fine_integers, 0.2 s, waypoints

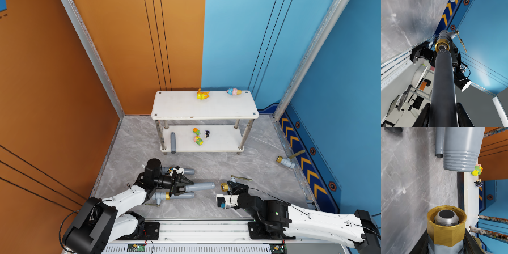R 164 -124 116, 76 40 -52, 57 -2 82, 41. L 148 60 162, -14 -98 -12, 46 -17 87, 33. Camera -124 53 893, 65 1 -76, 0 -100 -1
16357,-12381,11603,15470,18965,12771,4063,14775,6005,16235,16900,3075,-4750,3324

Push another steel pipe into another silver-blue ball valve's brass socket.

16955,-11454,13900,15568,18095,14042,0,14402,5812,17373,16771,2465,-4581,0
